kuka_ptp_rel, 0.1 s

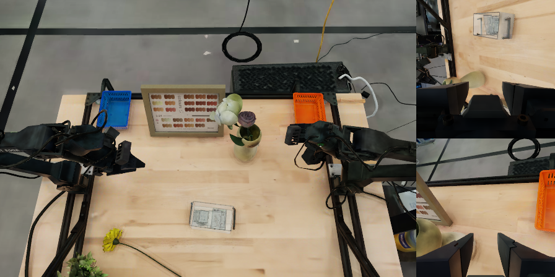R joints -13 43 36 -42 33 -120, 143 -270 198, 66 41 -63, 22 -90 -37, 26. L joints 1 47 51 -45 1 -89, -12 203 255, -4 -75 -66, 2 66 -75, 45. Camera -275 -10 1047, 40 2 -91, 1 -100 -1

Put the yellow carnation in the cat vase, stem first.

R: PTP_REL {A1 -2.96, A2 -1.59, A3 -0.63, A4 0.07, A5 -2.15, A6 -0.59}
R: GRIP(26.0)
L: GRIP(45.5)
